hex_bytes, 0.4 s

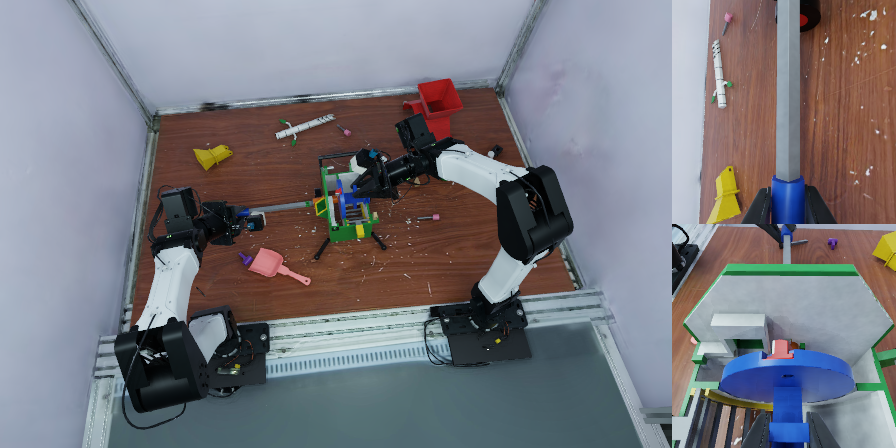R 35 784 498, -86 50 -12, -14 0 99, 19. L -246 810 452, 40 62 67, 10 70 -71, 18. Camera 936, -2 89 46, 100 2 0

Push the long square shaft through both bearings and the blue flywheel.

800800800800800800FFF82B802819800800800FFF
